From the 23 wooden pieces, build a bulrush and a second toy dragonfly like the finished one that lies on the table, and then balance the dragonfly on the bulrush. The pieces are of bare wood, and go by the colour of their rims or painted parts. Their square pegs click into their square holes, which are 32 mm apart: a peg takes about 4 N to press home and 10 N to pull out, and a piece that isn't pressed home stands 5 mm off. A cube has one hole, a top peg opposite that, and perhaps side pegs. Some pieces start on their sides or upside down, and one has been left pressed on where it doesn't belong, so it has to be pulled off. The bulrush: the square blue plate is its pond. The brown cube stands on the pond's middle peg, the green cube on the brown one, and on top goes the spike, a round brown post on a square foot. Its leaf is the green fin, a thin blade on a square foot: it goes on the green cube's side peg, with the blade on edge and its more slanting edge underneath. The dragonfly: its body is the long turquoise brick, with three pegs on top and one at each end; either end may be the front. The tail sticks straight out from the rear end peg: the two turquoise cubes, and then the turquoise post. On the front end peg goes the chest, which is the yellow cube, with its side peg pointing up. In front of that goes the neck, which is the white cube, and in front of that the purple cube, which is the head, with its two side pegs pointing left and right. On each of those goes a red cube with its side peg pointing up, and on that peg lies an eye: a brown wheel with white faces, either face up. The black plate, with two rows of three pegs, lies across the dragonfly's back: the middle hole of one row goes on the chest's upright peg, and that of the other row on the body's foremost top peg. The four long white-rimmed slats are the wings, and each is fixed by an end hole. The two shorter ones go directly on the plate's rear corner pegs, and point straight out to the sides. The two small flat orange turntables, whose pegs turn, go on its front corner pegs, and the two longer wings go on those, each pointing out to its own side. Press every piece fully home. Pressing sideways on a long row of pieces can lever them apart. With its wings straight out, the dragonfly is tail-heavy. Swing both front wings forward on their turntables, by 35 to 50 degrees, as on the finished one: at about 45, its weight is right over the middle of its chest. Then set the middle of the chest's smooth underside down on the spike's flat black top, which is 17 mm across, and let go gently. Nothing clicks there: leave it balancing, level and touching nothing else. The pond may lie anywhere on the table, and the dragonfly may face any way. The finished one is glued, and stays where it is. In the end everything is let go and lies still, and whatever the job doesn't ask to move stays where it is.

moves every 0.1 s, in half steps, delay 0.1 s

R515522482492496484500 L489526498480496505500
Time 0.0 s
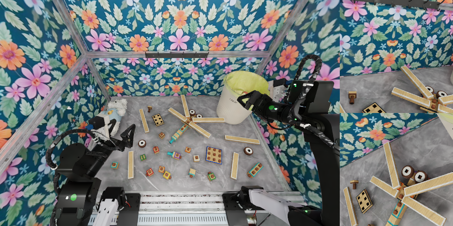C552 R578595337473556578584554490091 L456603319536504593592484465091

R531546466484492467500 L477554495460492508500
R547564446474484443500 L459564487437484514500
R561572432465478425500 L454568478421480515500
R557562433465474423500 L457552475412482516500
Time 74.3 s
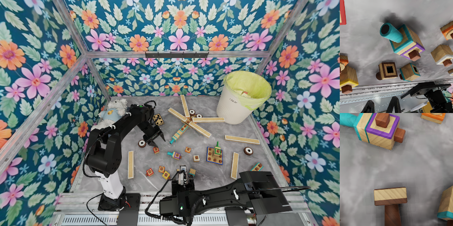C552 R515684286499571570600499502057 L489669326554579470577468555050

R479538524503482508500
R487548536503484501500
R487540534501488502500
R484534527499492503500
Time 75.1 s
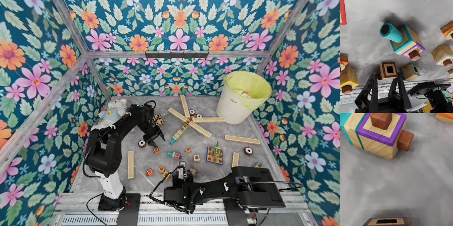C552 R516695294495570571600499508057 L489669326554579470577468555050

R495506504
R496504501
R496502501
hold
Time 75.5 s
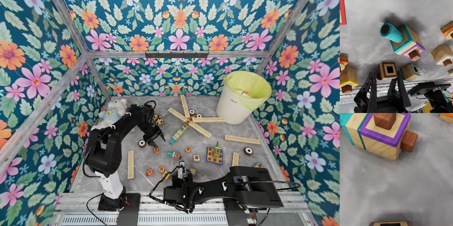C552 R515696295494570571600499508057 L489669326554579470577468555050

hold
hold
R498502501500498500460
R500502500500498500460
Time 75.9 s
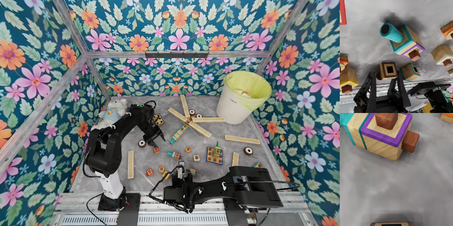C552 R515696295494570571600499509048 L489669326554579470577468555050

R500502500500500500462
R500500500500500500471
R502500499500500500471
R502500499500500500471
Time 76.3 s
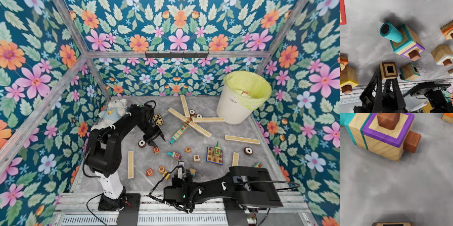C552 R515696295494570571600499510030 L489669326554579471577468555050

R500500500
hold
R504502499499500498490
R508502497499500496490
R513484495494502496490
R518468492489506498490
R529440498469526519490
R532414506450544545490
R541400520433566570490
R550406521423578582490
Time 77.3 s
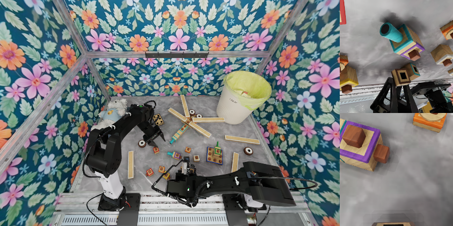C552 R520688298497578563600508496030 L489668326554579471577468555050

R558424516415580585490
R559440505413578583490
R561450498414572581490
R554450496416566582490
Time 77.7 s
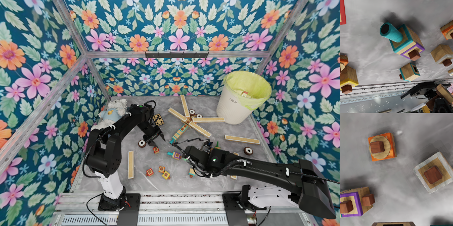C552 R531675307485590542580536451030 L489668326554579471577468555050

R553452494422560580490
R549452494430554579490
R549458489435548576490
R549460489441546574490
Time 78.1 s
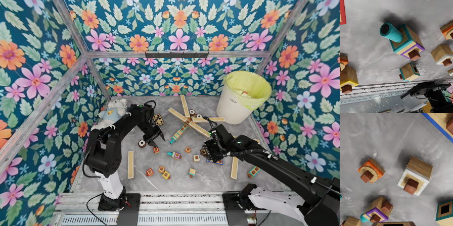C552 R547669314462590521531533411030 L489668326554579471577468555050

R558466490448542569490
R564472488455540565490
R562478495465536557490
R556484502473532550490
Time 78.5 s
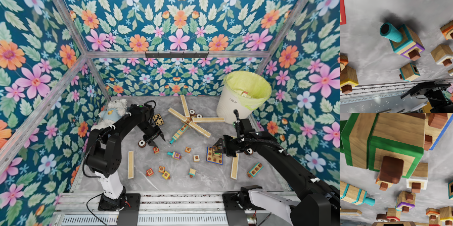C552 R564667318445582516491513401030 L489668326554579471577468555050

R525500500484518539490
R501514497492508530490
R480514490498498524490
R478508493500498519490
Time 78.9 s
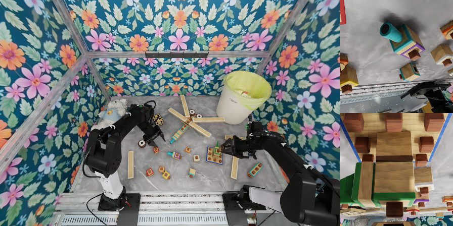C552 R572671319437576516475500403030 L489668326554579471577468555050

R482500496503498514490
R486500496501498510490
R490498495498498507490
R490500495498498507490
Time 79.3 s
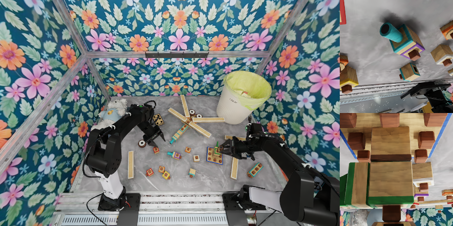C552 R571671319433572517475500403030 L489668326554579471577468555050

R492500494
R492500494
R492500494
R492500494
R494500496
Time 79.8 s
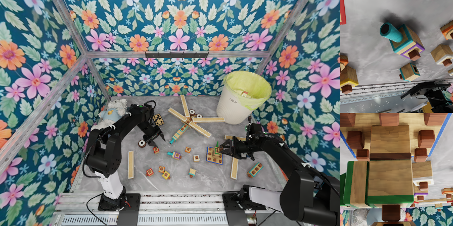C552 R570671319431571517475499403030 L489668326554579471577468555050

R497498497
hold
hold
hold
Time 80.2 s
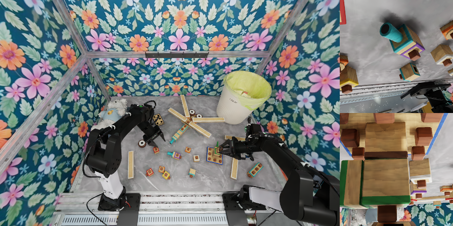C552 R570671318431570516476499403030 L489668326554579471577468555050

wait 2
R501498504504500499490
R500498511510502499490
R500498511512502498490
R498500511514502497490
R500498513510502499490
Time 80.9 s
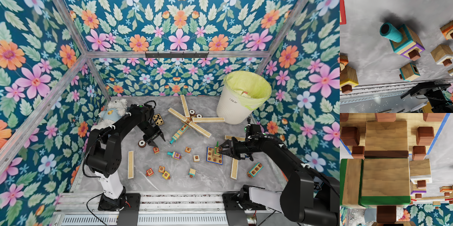C552 R569671318430570517477501403030 L489668326554579471577468555050

R500500513508502499490
R502500512506502500490
R501500510506502498490
R503500508
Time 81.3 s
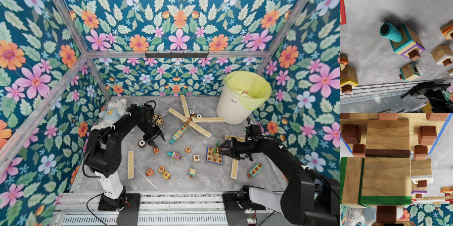C552 R569671318430569519477503403030 L489668326554579471577468555050

R503500508
R505500507
R505498507
R504498505
